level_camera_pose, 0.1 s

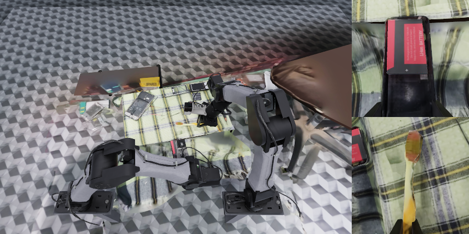R 84 811 475, -46 88 -6, 5 10 99, 11. L 1 837 307, -15 78 61, 98 5 17, 53. Camera 846, -2 85 53, 100 2 0
R521703369454588494505510599011 L500709327485578561598505517053

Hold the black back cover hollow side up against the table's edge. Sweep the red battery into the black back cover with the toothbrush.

R524702374452587510527504596000 L501704333489579561599501517038
